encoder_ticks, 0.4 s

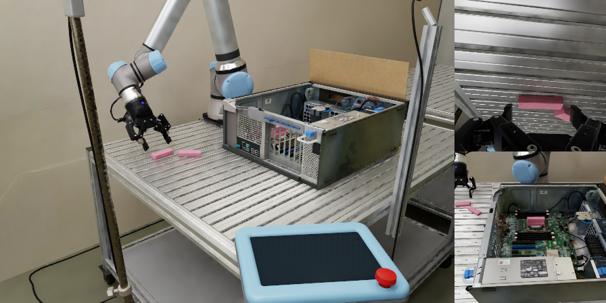R joints -25 -77 134 -123 -52 -128, 139 -407 32, 70 4 -71, -7 100 0, 86. Camera 1218 -1045 525, -70 61 -39, 66 75 0
1764,1176,3575,650,1453,593,86

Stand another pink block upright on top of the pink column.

1777,1200,3584,609,1458,607,85
